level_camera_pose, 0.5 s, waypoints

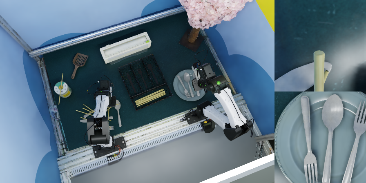R 339 1175 425, -12 92 37, 94 0 33, 22. L -182 1337 343, 1 100 10, 100 0 -4, 15. Camera 1364, 0 95 30, 100 0 0
R585794356488592537594500533022 L454834336501600510600500496015

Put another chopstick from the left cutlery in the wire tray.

R585794356488592537594500533023 L454834336501600510600500496000
